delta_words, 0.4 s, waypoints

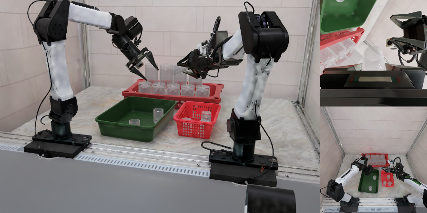R 88 250 1190, -74 26 62, -56 -75 -36, 40. L -38 274 1185, 67 74 -7, -73 62 -28, 59. Camera 489, 0 33 94, 100 0 0

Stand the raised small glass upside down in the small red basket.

R right 19 down 51 away 8 tipnear 7 ccw 9 tipright 29 close 11 L left 41 down 68 near 58 tipaway 16 cw 13 tipleft 24 close 1
